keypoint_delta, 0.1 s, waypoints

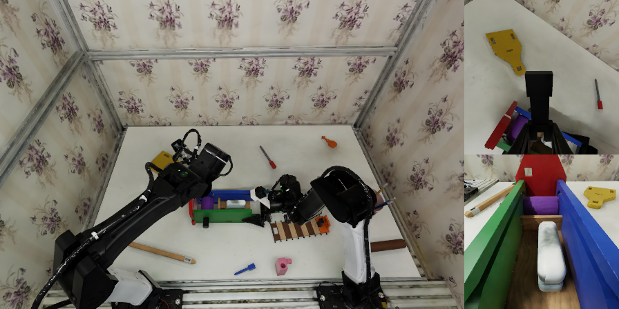R 50 848 448, -97 25 0, 0 0 100, 88. L -104 636 465, -14 67 73, 83 -31 46, 23. Camera 875, 0 77 64, 100 0 0

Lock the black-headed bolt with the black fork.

R501501501501498506499500488 L538550504519457523531444552
